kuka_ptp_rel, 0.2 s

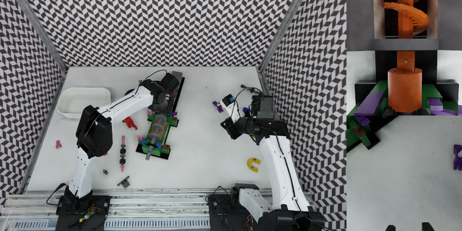R joints -5 59 55 -51 -24 -32, 267 -255 192, 53 37 -76, 58 -82 1, 21. L joints -41 127 112 -56 -10 -25, 400 -7 88, 34 -9 -94, -26 -97 0, 22. Camera -119 -39 880, 52 -1 -85, -1 -100 1

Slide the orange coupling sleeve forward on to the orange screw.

L: PTP_REL {A1 0.09, A2 0.43, A3 1.23, A4 -0.73, A5 0.03, A6 0.08}
L: GRIP(21.7)
